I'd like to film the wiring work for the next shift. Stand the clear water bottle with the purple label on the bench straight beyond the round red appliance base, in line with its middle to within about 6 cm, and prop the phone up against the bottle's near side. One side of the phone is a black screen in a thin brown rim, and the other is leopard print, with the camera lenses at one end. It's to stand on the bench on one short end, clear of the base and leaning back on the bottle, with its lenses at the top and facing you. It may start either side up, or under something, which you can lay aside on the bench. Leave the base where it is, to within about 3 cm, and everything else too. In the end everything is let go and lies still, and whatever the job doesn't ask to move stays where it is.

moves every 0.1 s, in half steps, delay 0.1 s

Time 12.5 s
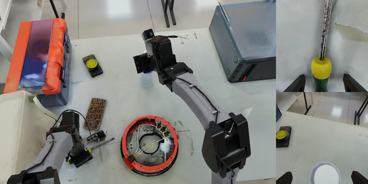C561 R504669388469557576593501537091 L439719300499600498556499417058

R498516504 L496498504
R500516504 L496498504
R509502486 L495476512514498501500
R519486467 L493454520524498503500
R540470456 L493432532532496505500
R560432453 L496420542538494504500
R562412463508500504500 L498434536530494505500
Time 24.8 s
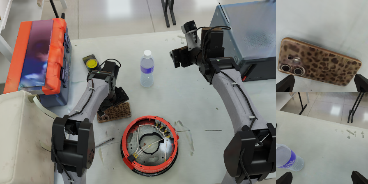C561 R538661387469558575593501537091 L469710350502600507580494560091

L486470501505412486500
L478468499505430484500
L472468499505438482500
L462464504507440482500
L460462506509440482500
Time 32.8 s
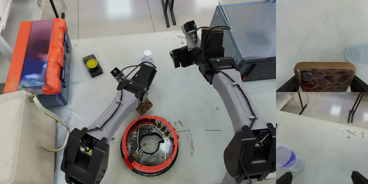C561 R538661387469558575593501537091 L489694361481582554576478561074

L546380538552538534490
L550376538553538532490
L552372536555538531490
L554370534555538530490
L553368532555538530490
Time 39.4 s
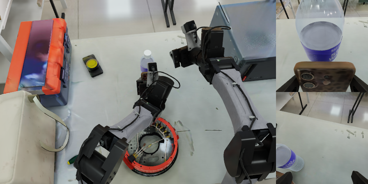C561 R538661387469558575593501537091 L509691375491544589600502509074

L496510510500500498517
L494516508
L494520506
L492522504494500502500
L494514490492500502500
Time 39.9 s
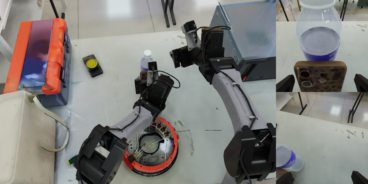C561 R538661387469558575593501537091 L510689376492542591600500509091

L495504476492500502500
L498480450492500502500
L499458426492500502500
L504430412494502500500
L508414410494502498500
L499450434492500498500
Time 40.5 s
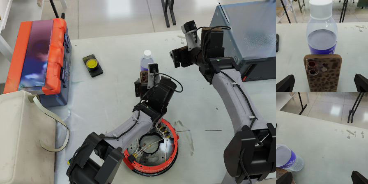C561 R538661387469558575593501537091 L511677367492540592600500508091

L490494458488498503500
L487532475484496505500
L487544479482498507500
L491540480484500505500
L493536482484500505500
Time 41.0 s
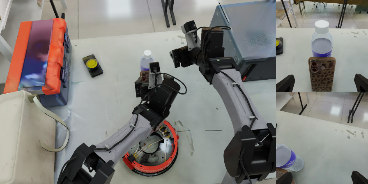C561 R538661387469558575593501537091 L510672364492539592600499510091

L493534482486500505500
L495532484486500505500
L495530484486500503500
L495532484486500503500
L497530484488500503500
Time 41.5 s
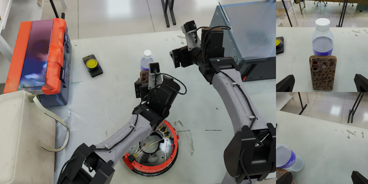C561 R538661387469558575593501537091 L510673363491540591599500510091

L497528484488502503500
L497528486488502503500
L497528486488502503500
L497528484488502503500
L497528486488502503500
L497528486488502503500
L497528486488502503500
L497530486488502503500
L497530486488502503500
L497526486488502503500
L499524486488502503500
L499524488490502502500
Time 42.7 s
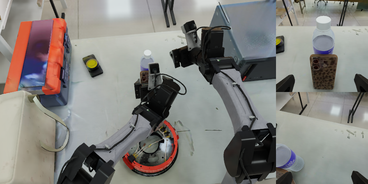C561 R538661387469558575593501537091 L510674363490540591599500510091

L499522488490502500500
L499520488490502500500
L499520488490502500500
L501520488492502500500
L502520490492502500500
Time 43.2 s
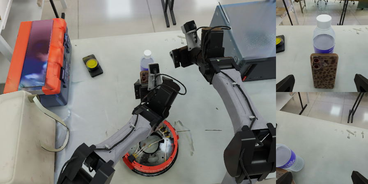C561 R538661387469558575593501537091 L510674363490541591599501510091

L500520490492502500500
L500520490492502500500
L502520490492502500500
L502518490492502500500
L502518490492502500500
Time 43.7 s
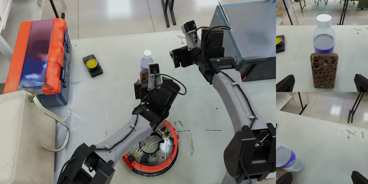C561 R538661387469558575593501537091 L510674363490541591599501510091

L502518490492502500500
L502518490492502500500
L502518490492502500500
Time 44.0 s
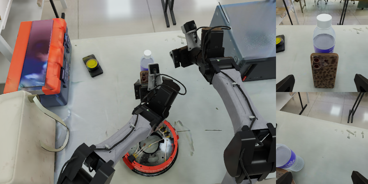C561 R538661387469558575593501537091 L509674363490541591599501511091

done
